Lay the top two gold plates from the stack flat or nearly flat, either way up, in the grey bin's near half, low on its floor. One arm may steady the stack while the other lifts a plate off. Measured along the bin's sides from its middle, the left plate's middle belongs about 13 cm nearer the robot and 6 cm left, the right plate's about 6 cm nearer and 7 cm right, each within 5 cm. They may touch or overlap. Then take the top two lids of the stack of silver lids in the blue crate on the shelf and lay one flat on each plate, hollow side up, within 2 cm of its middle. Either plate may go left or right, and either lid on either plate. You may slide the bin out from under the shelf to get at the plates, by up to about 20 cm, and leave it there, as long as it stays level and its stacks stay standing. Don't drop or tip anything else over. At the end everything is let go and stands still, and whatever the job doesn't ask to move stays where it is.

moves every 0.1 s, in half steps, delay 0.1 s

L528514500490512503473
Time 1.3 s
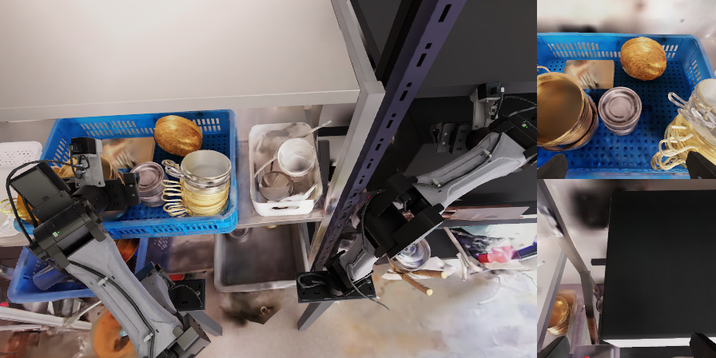C557 R608632369495554584600499506092 L414637336494557582600500507092

L554530499480522504473
L550528498480520504485
L547538488473516506500
L546544484469514507500
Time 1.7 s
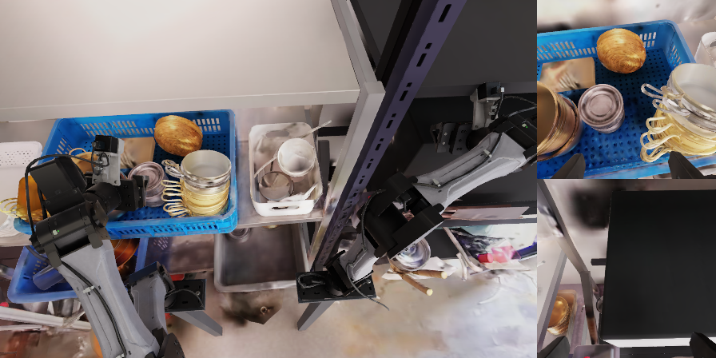C557 R608632369495554584600499506092 L422640337504562578600503492065

L537536485475512506500
L536542483473512506500
L536548481469510509500
L535542485473510508500
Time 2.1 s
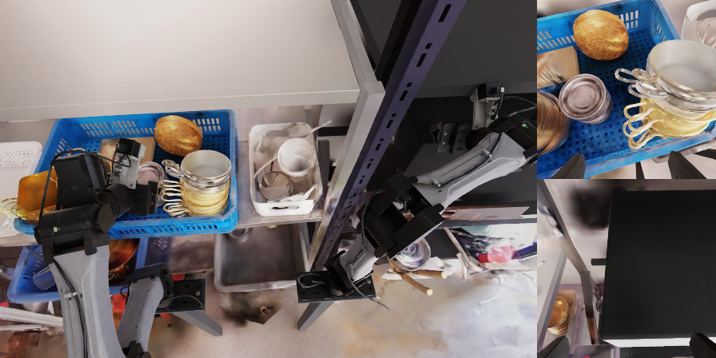C557 R608632369495554584600499506092 L431644335511570570598506479065

L538548483471512510500
L534552481469508513500
L532546481473510512500
L538550479473510514500
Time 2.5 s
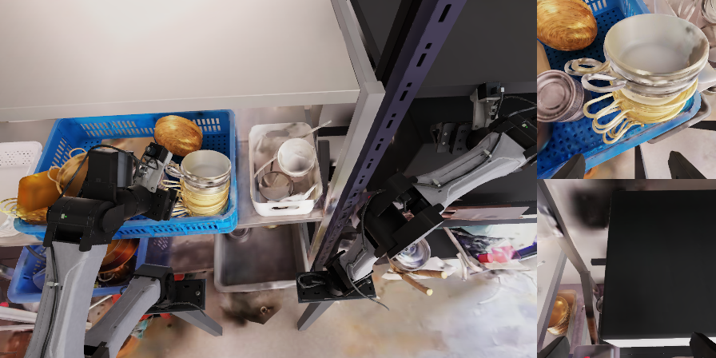C557 R608632369495554584600499506092 L441649333519579559592506462065

L536552477475508516500
L538546477477510516500
L538552477476508518500
L538554477480506520500
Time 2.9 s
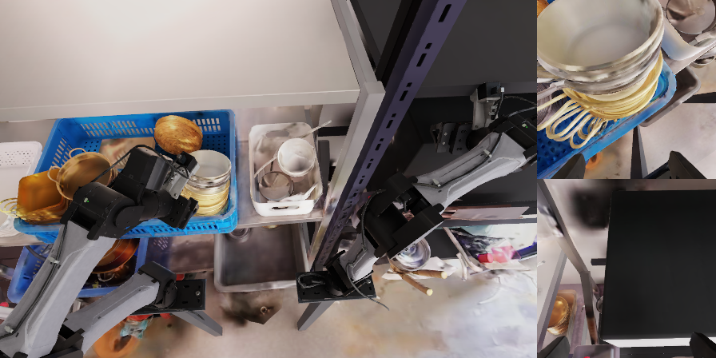C557 R608632369495554584600499506092 L450655330521586547586507450065

L545558472480510520500
L543562471482508523500
L540562475486506523500
L544564474490506521500
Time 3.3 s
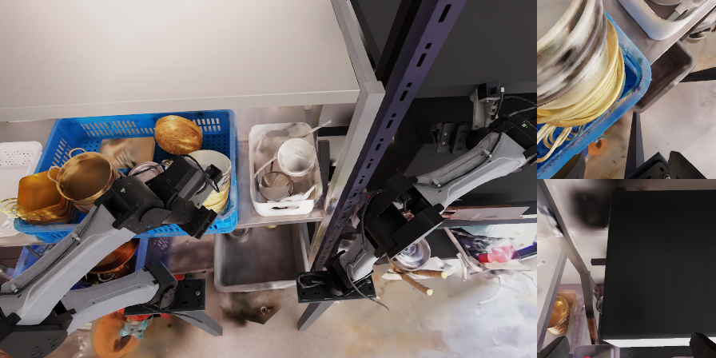C557 R608632369495554584600499506092 L459664325517592535579509439065

L531544487497502516500
L531544491501500512500
L535550489503502512500
L542564481503506514500
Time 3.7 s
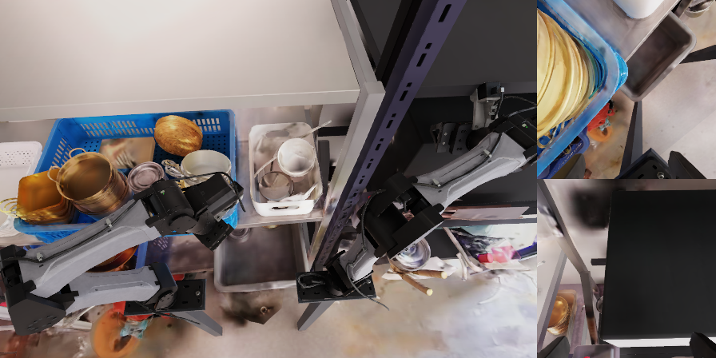C557 R608632369495554584600499506092 L466673320510595528573512433065

L533550489503504512500
L529554494507502511500
L529558494509502511500
L533574487509506515500
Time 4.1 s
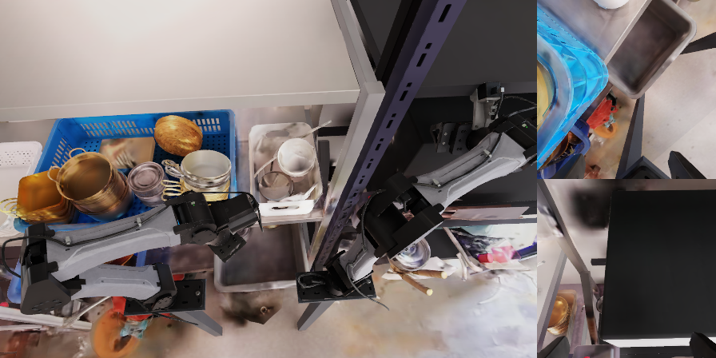C557 R608632369495554584600499506092 L471682317505596527567516428065

L525558492507504511500
L522558498511504507500
L518564500513504507500
L519582494513508513500
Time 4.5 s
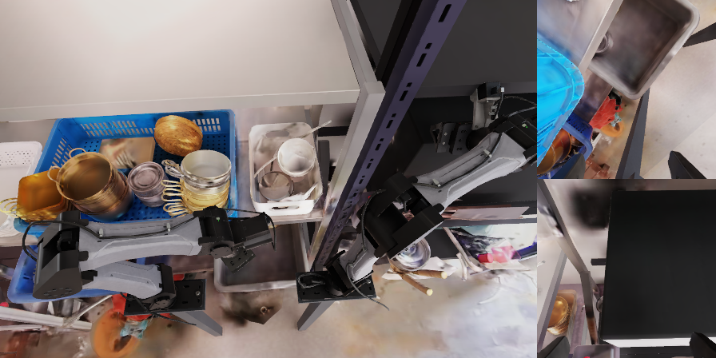C557 R608632369495554584600499506092 L476692314501596528562521424065

L514564499511504511500
L514562503513504507500
L514566505516506505500
L508584499515510509500
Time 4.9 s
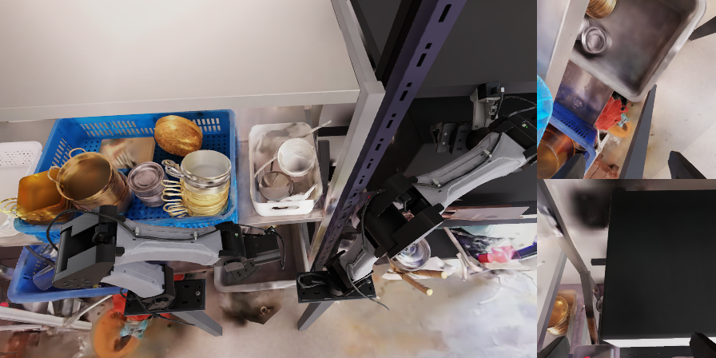C557 R608632369495554584600499506092 L478704312497595530556526421065

L504566502513506509500
L508564505514506505500
L510566505516508503500
L502584500517512507500
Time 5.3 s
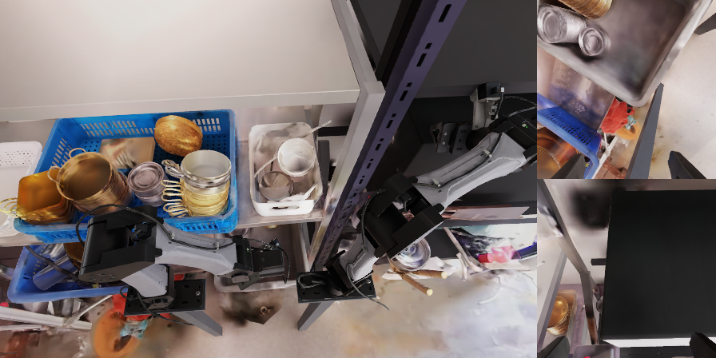C557 R608632369495554584600499506092 L480715310495594533550531419065

L498566502515508507500
L502564504516508503500
L505566506516510501500
L500584502518512505500
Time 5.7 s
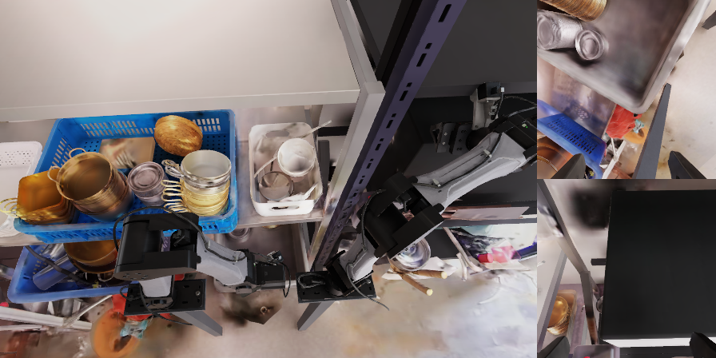C557 R608632369495554584600499506092 L480727309494592537543536417065

L496564504515510507500
L503562506516512503500
L507566509516512501500
L503582506518516505500
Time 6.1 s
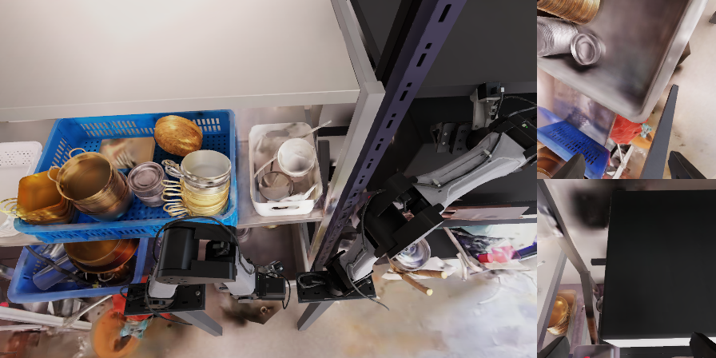C557 R608632369495554584600499506092 L480739308493591541537541417065

L501562506516514505500
L519558510516516501500
L535562511516516497500
L533580511516520501500
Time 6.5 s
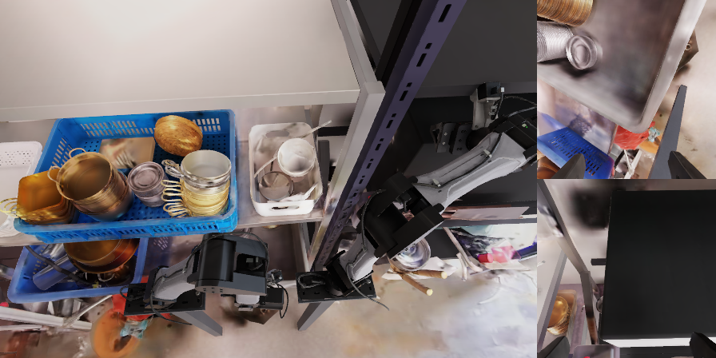C557 R608632369495554584600499506092 L480751307493589545531545416065

L517562511514516503500
L517558513516516503500
L523562514516518503500
L525574512516520505500
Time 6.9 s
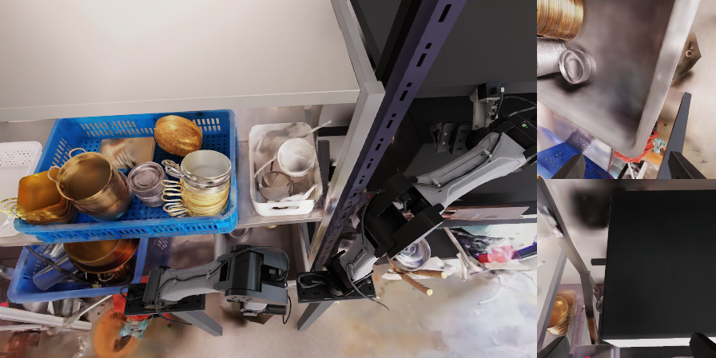C557 R608632369495554584600499506092 L485762307497587549526548416065

L513560511514518505500
L507548513514516505500
L505542514514514505500
L505542512514512505500
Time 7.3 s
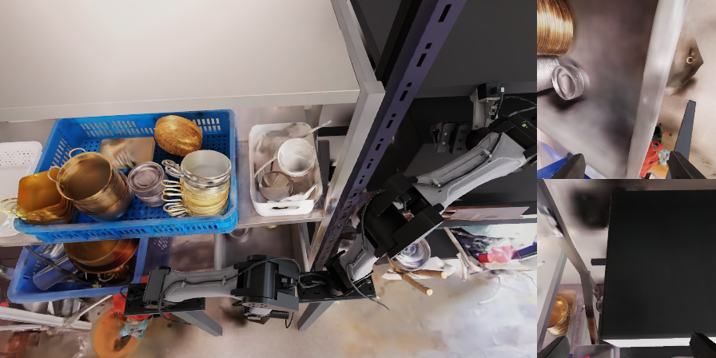C557 R608632369495554584600499506092 L489773308501586551520550416065

L499536512513512507500
L495528512513510507500
L491522511511508509500
L489520513511508509500
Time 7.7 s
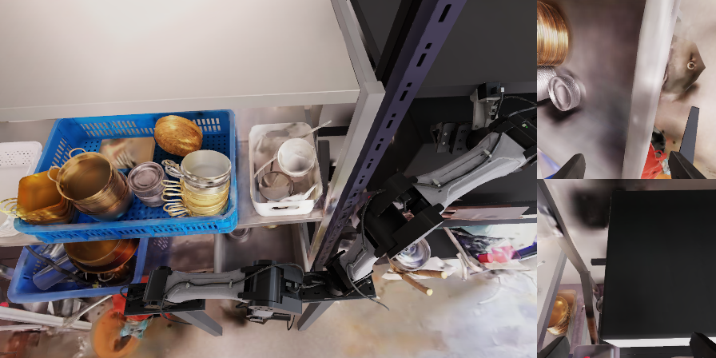C557 R608632369495554584600499506092 L492778308504585553518551416065

L487520513511508509500
L485520513511508509500
L483522513511506509500
L483516511511506509500
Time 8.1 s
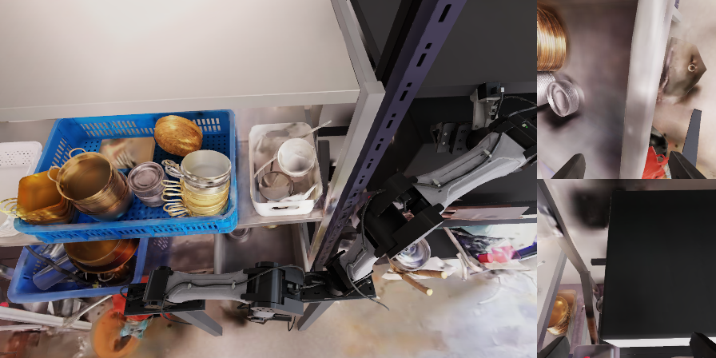C557 R608632369495554584600499506092 L493781308505584553516552416065

L481510510509504509500
L479504510509504509500
L479504510509504509500
L479504510509504509500
L477504510509504509500
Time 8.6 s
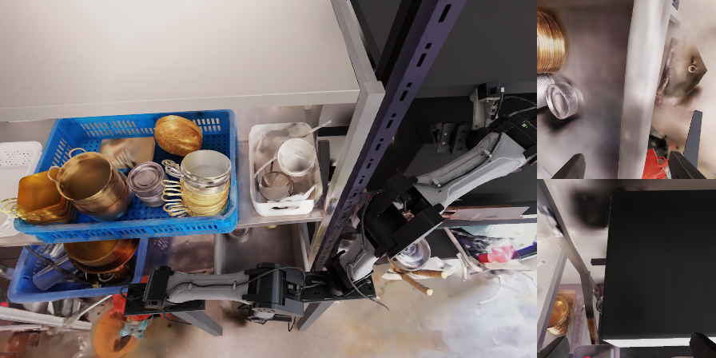C557 R608632369495554584600499506092 L494782309505584554515553416065

L479504508507502509500
L486502505505502506500
L492500503
L494500501
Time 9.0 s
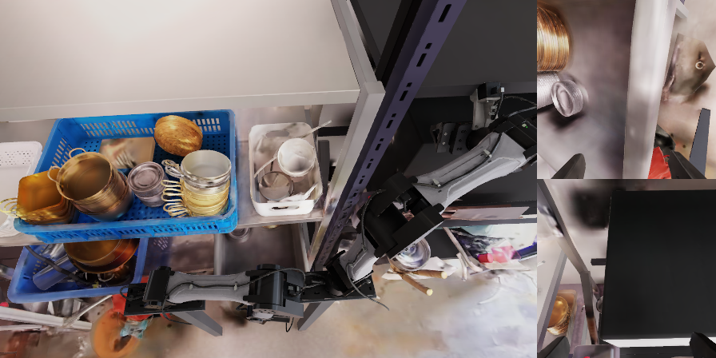C557 R608632369495554584600499506092 L492783310504582557513556418065

L494500501
L494500501
L494500499
L494500499
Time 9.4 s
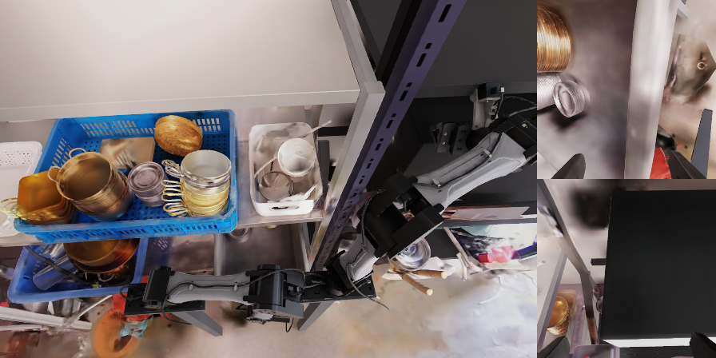C557 R608632369495554584600499506092 L492783310504582557513556418065

L496500500
hold
hold
hold
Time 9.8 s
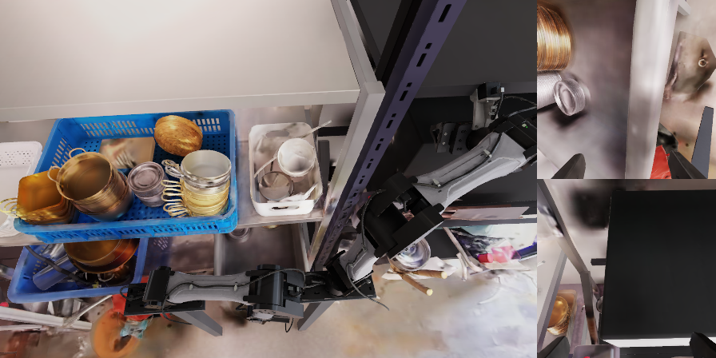C557 R608632369495554584600499506092 L491783310503582557512557418065

hold
L501524508
L502546518
L502564526
L503568530
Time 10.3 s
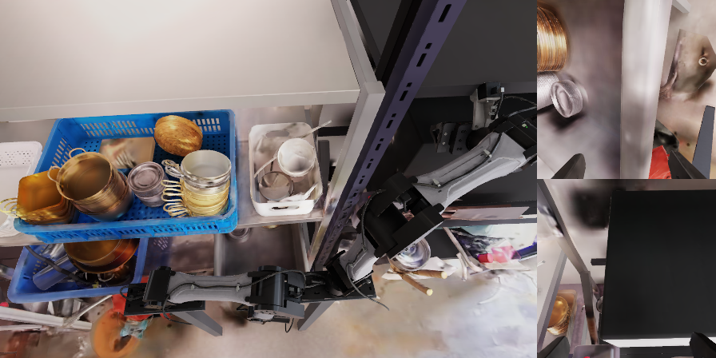C557 R608632369495554584600499506092 L490787310502582557510557418065

L512542523499500494460
L521518512499500490460
L526500504499502490460
L523496508503502490469
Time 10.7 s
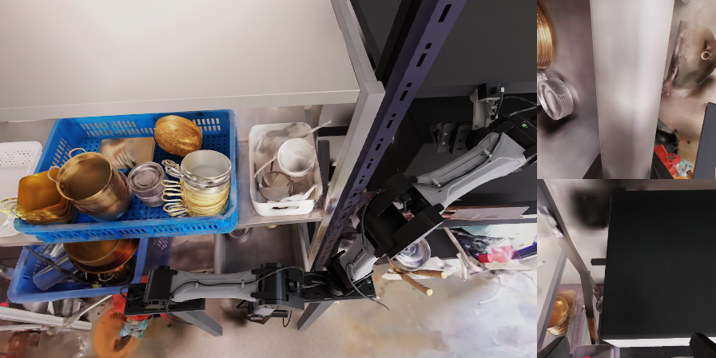C557 R608632369495554584600499506092 L488795313499583556509556418031

L521496508503500490469
L521496508503502490469
L516496495503502490490
L511496483503502490490
L506496472503500490490
L505496462503500488490
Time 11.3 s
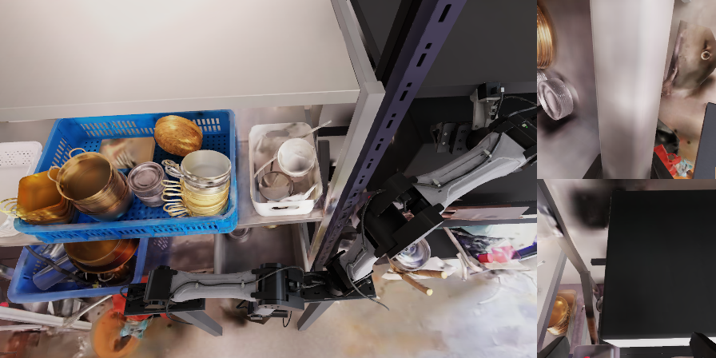C557 R608632369495554584600499506092 L488795313499583556509556418031

L502496452501500488490
L497496444499498490490
L493498441495496492490
L489498441495496494490
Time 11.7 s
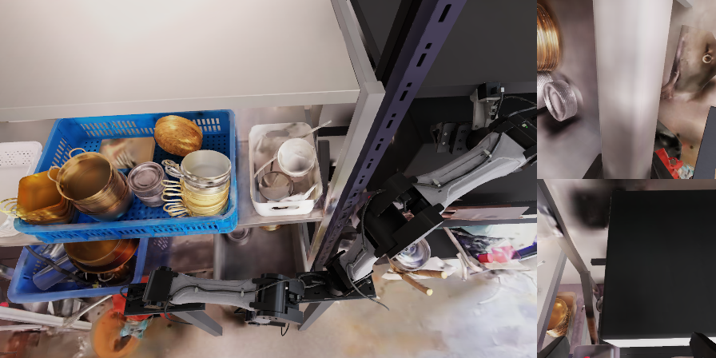C557 R608632369495554584600499506092 L488794309502580559509559420031

L487498443492494495490
L485498443492494495490
L485498441490492495490
L483498440490492495490
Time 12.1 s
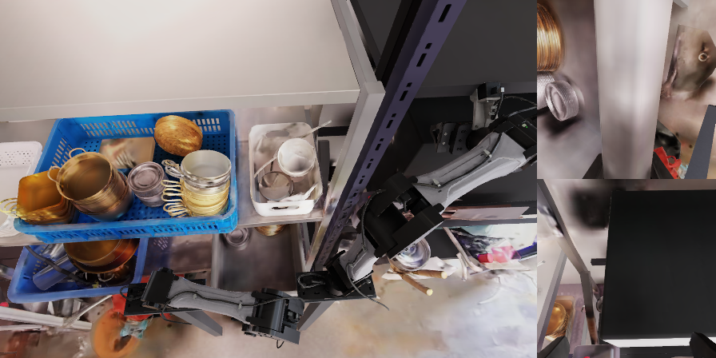C557 R608632369495554584600499506092 L486794303504580560508560420031

L485498441490490495490
L489498439490490495490
L495498439490488495490
L499498440488488495490
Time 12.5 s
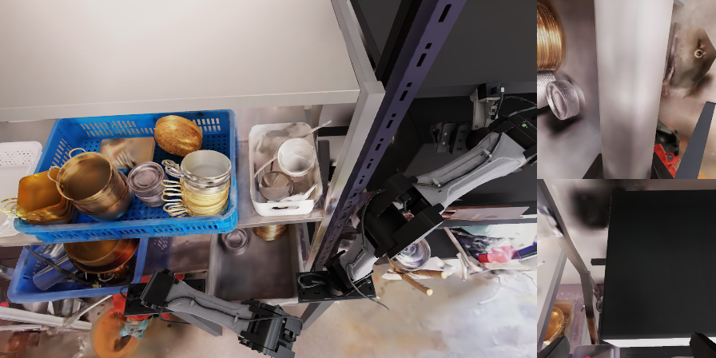C557 R608632369495554584600499506092 L483794297504579561507561421031

L501498440488488495490
L503498438488488495490
L506498434488488495490
L508498430486488495490
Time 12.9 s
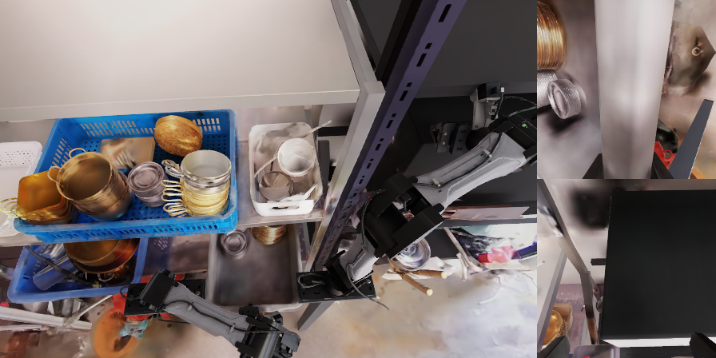C557 R608632369495554584600499506092 L482794293504578562506562422031

L510496429486488495490
L510496429486488495490
L512496427484488495490
L514496425484488495490
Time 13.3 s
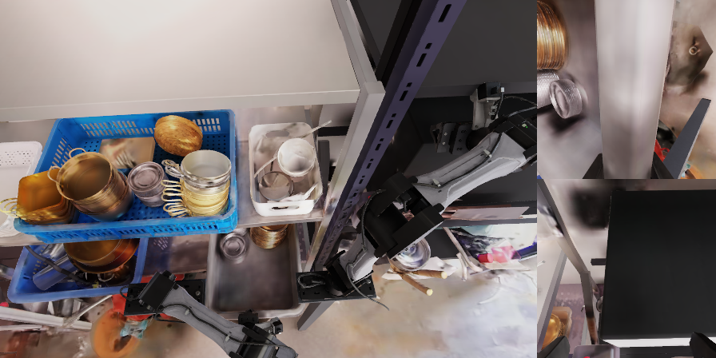C557 R608632369495554584600499506092 L482794288504578563506563422031

L515496423484488495490
L517496419484488495490
L517496417484488495490
L517496415485490493490
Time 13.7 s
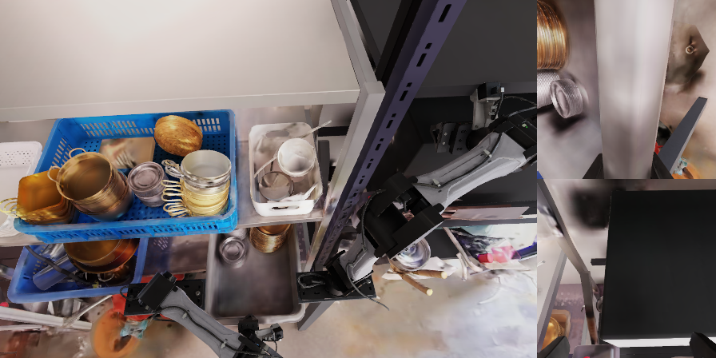C557 R608632369495554584600499506092 L482794283503577563507563423031

L517498415482490495490
L517498415482490495490
L519498413482490495490
L520498409482490495490
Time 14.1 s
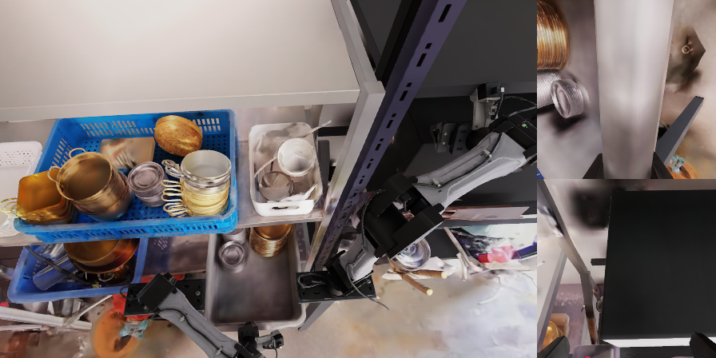C557 R608632369495554584600499506092 L483794278503577564507564423031

L518498405482490495490
L518498403481490492490
L518498401481490492490
L521498399478490494490
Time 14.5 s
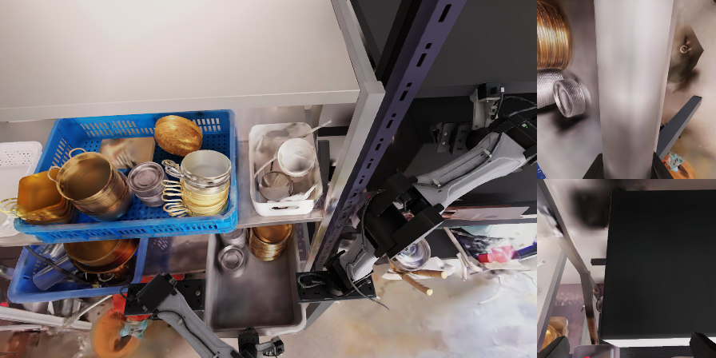C557 R608632369495554584600499506092 L483794273503576565507565424031

L523498398478490494490
L523498396476490494490
L521498391476492494490
L521498389477492492490
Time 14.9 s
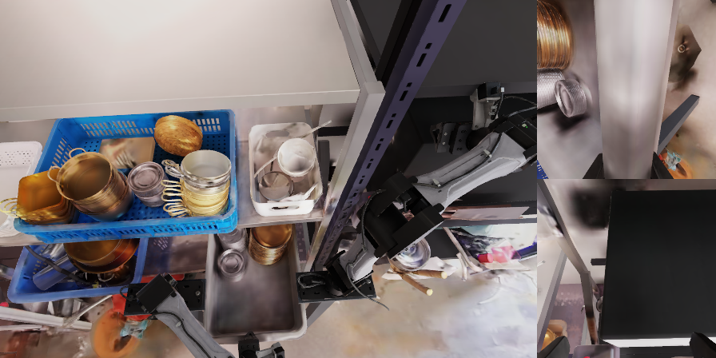C557 R608632369495554584600499506092 L483794269502575566507566425031

L520498427477492492490
L519498467475492492490
L516498503474492494490
L520500500475492492490
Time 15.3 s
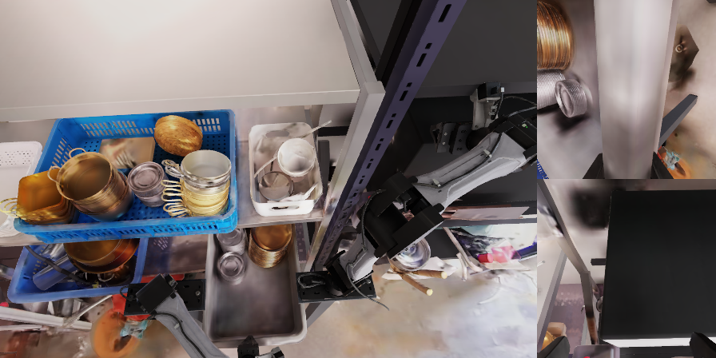C557 R608632369495554584600499506092 L483794266504576565507565424031

L518500496478492496529
L518498496486492497529
L517498493488492495526
L515494485490494495500
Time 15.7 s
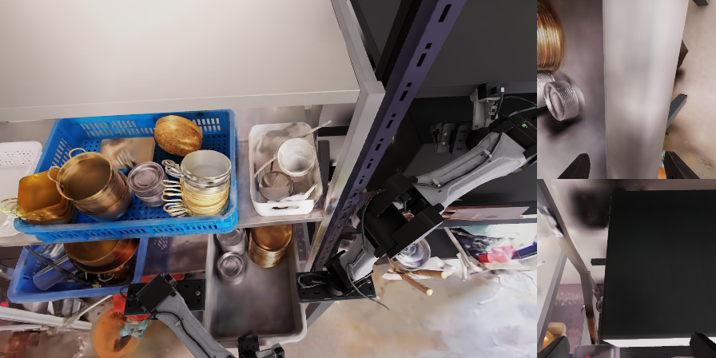C557 R608632369495554584600499506092 L483795268503580560510560421059

L513494483490496497500
L511492485492498497500
L511492485494498498500
L509464483
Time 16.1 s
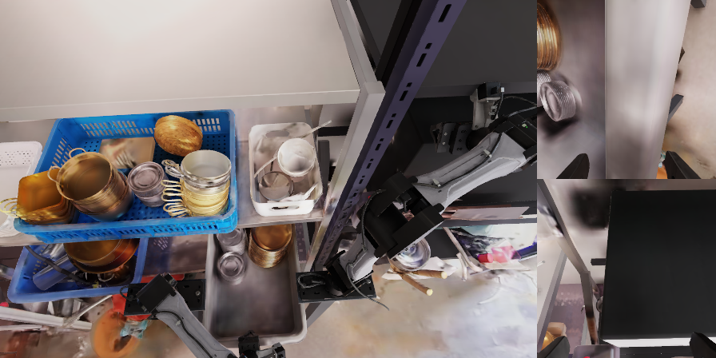C557 R608632369495554584600499506092 L484795267504581559511558419059

L505438482
L501404494
L500388504
L493418513
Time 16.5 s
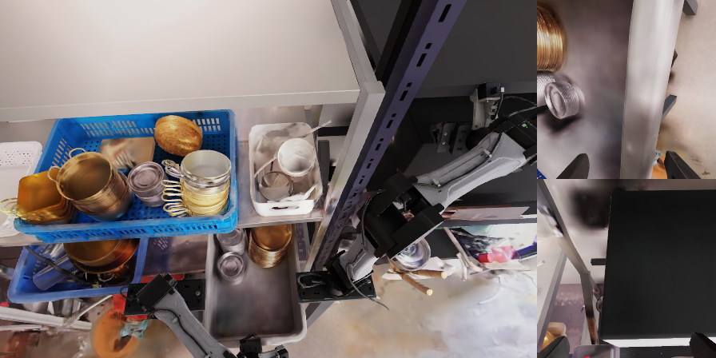C557 R608632369495554584600499506092 L487784264505583556513555417059

L487458515505500506500
L480492518507500509500
L476500522509500511500
L478500520509500509500
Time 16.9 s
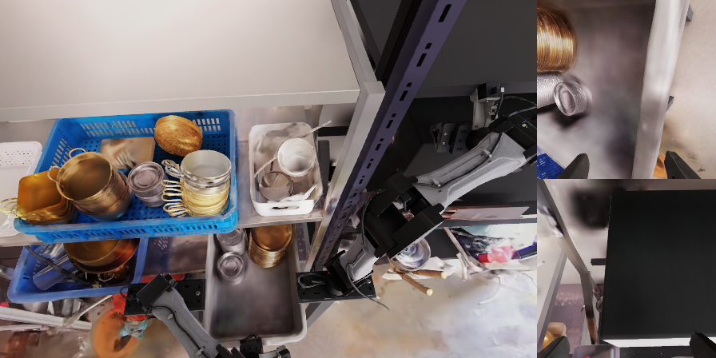C557 R608632369495554584600499506092 L487777263507584554514553416059

L480500520509500509500
L482500519507500509500
L485502515507500507500
L487504511506500504500
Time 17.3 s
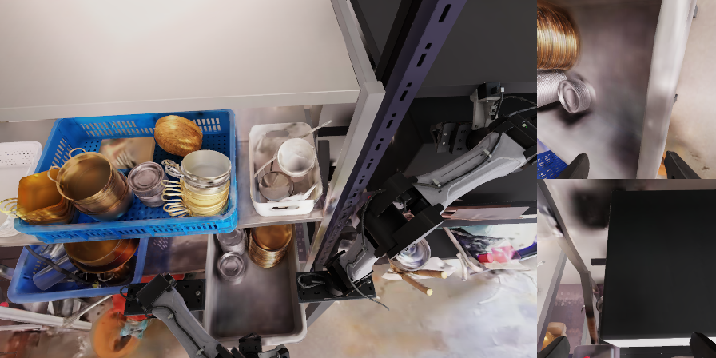C557 R608632369495554584600499506092 L486776265505583556513555417059

L491506509
L494506505
L496506504
L500504502
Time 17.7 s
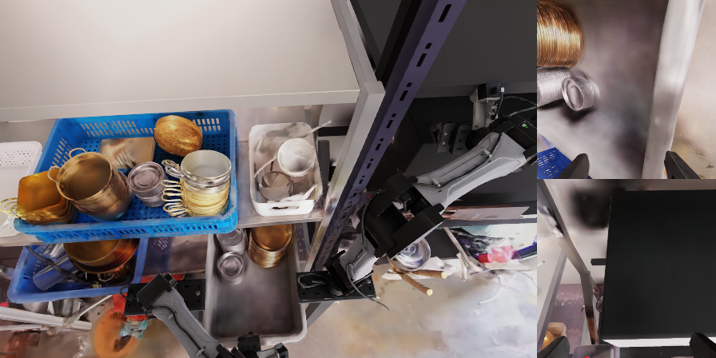C557 R608632369495554584600499506092 L485776266503582557511557418059

hold
L502502498
hold
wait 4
L510502527496498502468
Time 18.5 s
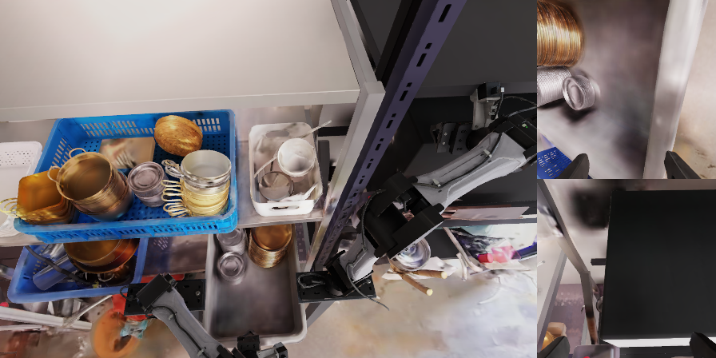C557 R608632369495554584600499506092 L485777266503582558511557419059

L517502556494496503468
L525504580492494505483
L523500560494498503500
L534500549490502499500
